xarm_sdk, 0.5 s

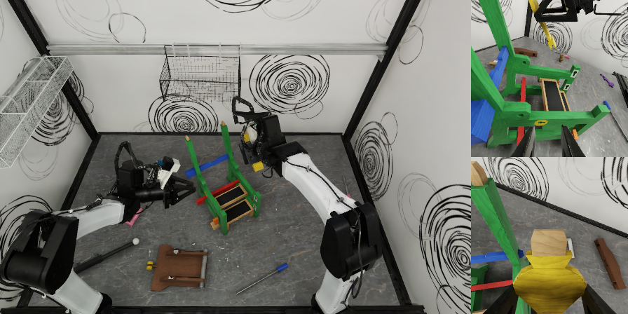R 468 -118 237, 72 25 -65, 40 -91 9, 62. L 352 81 170, 30 -92 -24, -89 -36 28, 28. Camera -125 -53 897, 64 -1 -77, -1 -100 1
right.set_servo_cartesian([468.0, -118.2, 237.2, 172.4, -49.0, 29.4])
right.set_gripper_position(562)
left.set_servo_cartesian([351.7, 81.4, 170.2, 130.9, -68.5, -21.2])
left.set_gripper_position(256)

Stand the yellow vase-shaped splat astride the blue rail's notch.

right.set_servo_cartesian([463.4, 2.4, 313.3, 177.3, -69.1, 33.9])
right.set_gripper_position(192)
left.set_servo_cartesian([354.8, 78.0, 170.1, 131.4, -69.1, -22.2])
left.set_gripper_position(266)
